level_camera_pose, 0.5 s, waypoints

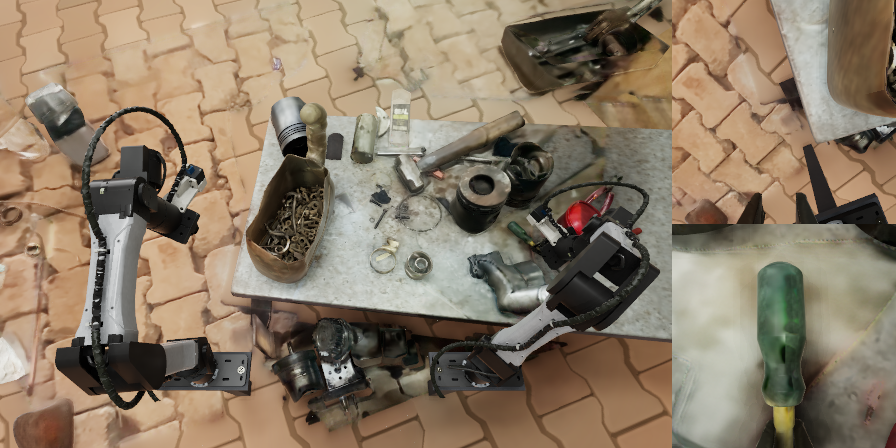R 517 944 418, -23 89 40, 83 -4 56, 10. L -310 742 377, 10 96 28, 91 2 -41, 20. Camera 951, 0 89 46, 100 0 0
R629736355477589540583496556010 L423686344510596528591502459020

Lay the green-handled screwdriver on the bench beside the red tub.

R628736354474588540583499556000 L423686344510596528591502460020
